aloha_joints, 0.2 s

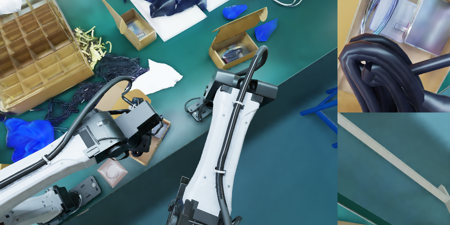R joints 124 113 107 -85 1 -90, -206 -1 162, 1 0 -100, -56 83 -1, 85. L joints -89 90 71 -62 -3 -46, 17 3 131, 7 -16 -98, -68 -73 7, 45. Camera -118 -18 703, 25 -18 -95, -59 -81 -1
[-1.554, 1.566, 1.236, -1.088, -0.058, -0.803, 0.49, 2.164, 1.981, 1.873, -1.483, 0.016, -1.567, 0.92]

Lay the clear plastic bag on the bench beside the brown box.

[-1.549, 1.583, 1.167, -1.008, -0.056, -0.813, 0.43, 2.164, 1.981, 1.873, -1.483, 0.016, -1.567, 0.92]
